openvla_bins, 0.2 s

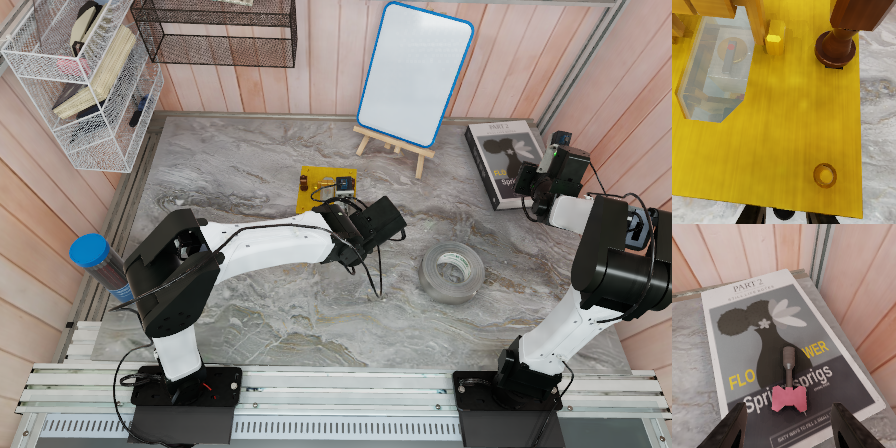R 466 -121 944, 22 -41 88, 96 25 -13, 52. L 14 14 840, -5 -14 99, 100 -5 5, 25. Camera 839, 2 -54 -84

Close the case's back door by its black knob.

128 128 128 128 128 128 144 129 129 123 128 128 128 73
